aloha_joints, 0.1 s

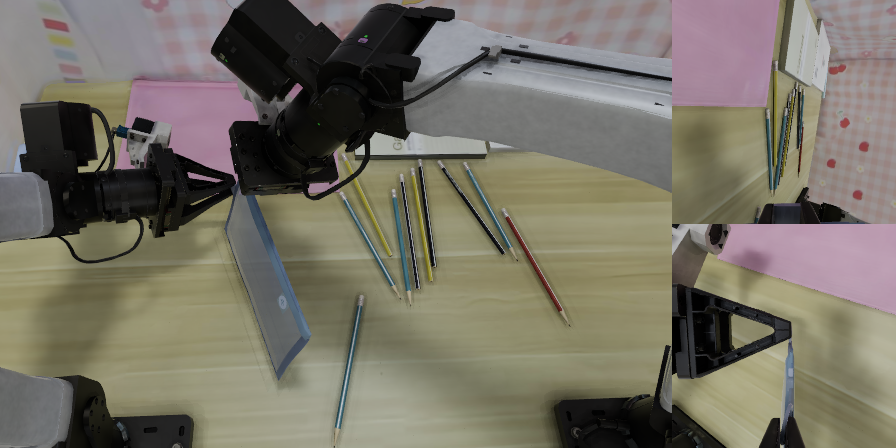R joints 58 116 103 -47 -5 43, 257 130 158, 19 48 -86, 32 -86 -40, 5. L joints 3 86 32 1 61 -41, 296 181 97, 35 -85 -39, 15 -36 92, 16. Camera -52 59 596, 50 -3 -87, -4 -100 1
[0.060, 1.503, 0.552, 0.024, 1.064, -0.724, 0.17, 1.018, 2.018, 1.802, -0.825, -0.084, 0.752, 0.05]

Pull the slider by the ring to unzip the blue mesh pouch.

[0.060, 1.503, 0.552, 0.024, 1.065, -0.721, 0.00, 1.087, 1.878, 1.617, -0.803, -0.045, 0.811, 0.00]
